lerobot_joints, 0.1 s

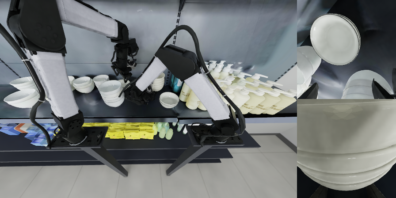R joints 61 139 86 -42 75 96, 340 -34 19, 83 -49 -26, -51 -86 -1, 53. L joints -31 107 91 -73 -17 9, 331 174 134, 18 24 -95, -60 -74 -30, 74. Camera -169 8 394, 74 -2 -67, -2 -100 1
{"right_j1.pos": 61.0, "right_j2.pos": 139.5, "right_j3.pos": 85.9, "right_j4.pos": -41.6, "right_j5.pos": 75.5, "right_j6.pos": 95.6, "right_grip.pos": 58, "left_j1.pos": -30.7, "left_j2.pos": 106.7, "left_j3.pos": 90.8, "left_j4.pos": -72.5, "left_j5.pos": -17.0, "left_j6.pos": 9.0, "left_grip.pos": 81}

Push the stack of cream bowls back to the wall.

{"right_j1.pos": 59.8, "right_j2.pos": 138.3, "right_j3.pos": 84.7, "right_j4.pos": -42.1, "right_j5.pos": 76.3, "right_j6.pos": 94.9, "right_grip.pos": 57, "left_j1.pos": -30.7, "left_j2.pos": 106.7, "left_j3.pos": 90.8, "left_j4.pos": -72.5, "left_j5.pos": -17.0, "left_j6.pos": 9.0, "left_grip.pos": 82}
